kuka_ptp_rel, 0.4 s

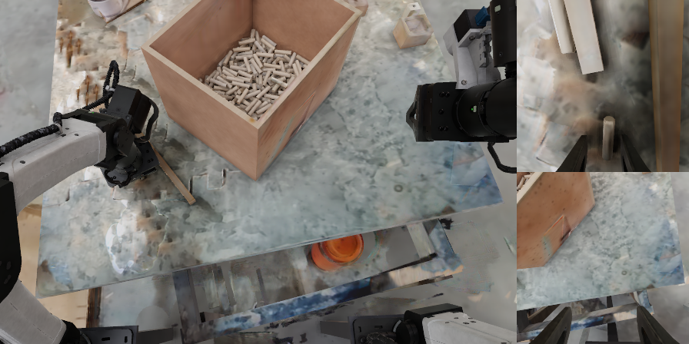R joints 7 80 100 -83 3 7, 292 -271 314, 46 1 -89, 0 -100 -2, 60. L joints -17 109 66 -40 -8 -43, 345 221 15, 15 9 -98, 46 -89 -2, 30. Camera 45 -10 741, 37 -4 -93, -4 -100 2

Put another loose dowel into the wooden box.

R: GRIP(60.0)
L: PTP_REL {A1 0.09, A2 0.04, A3 0.15, A4 -0.14, A5 0.04, A6 0.08}
L: GRIP(29.6)
